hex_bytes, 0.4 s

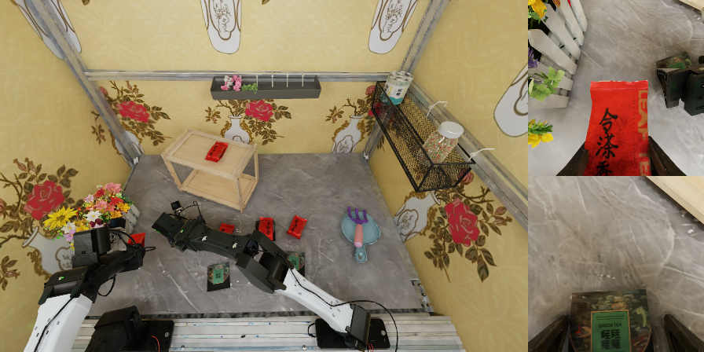R -297 784 396, -26 77 59, 89 -4 45, 91. L -407 674 258, -10 82 57, 98 0 18, 47. Camera 799, 0 77 64, 100 1 0

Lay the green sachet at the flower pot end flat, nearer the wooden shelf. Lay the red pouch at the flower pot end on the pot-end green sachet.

8BC9FD3AA7A977588C007800800800800800800857
